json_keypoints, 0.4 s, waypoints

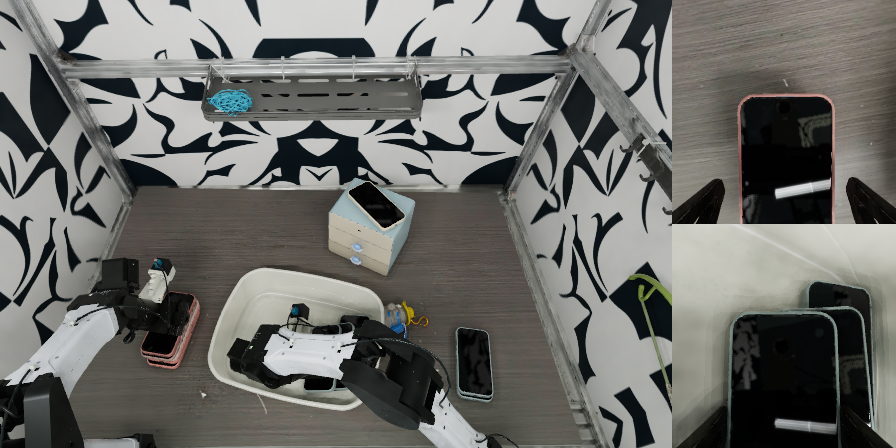R 229 -13 34, 44 -42 -79, -10 -90 42, 74. L 305 330 79, 40 -6 -92, -17 -99 0, 90. Camera -95 -42 910, 62 -1 -78, -1 -100 0
{"right": {"points": [175.3, 37.2, 128.8, 233.5, 29.0, 14.1, 223.7, -55.6, 53.6]}, "left": {"points": [257.1, 337.6, 188.8, 295.5, 275.7, 78.7, 314.1, 384.0, 79.2]}}

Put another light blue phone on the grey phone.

{"right": {"points": [176.2, 13.4, 185.3, 235.2, -0.1, 78.3, 229.0, -50.8, 94.7]}, "left": {"points": [235.8, 350.8, 237.0, 282.7, 290.1, 129.5, 301.3, 398.7, 132.8]}}
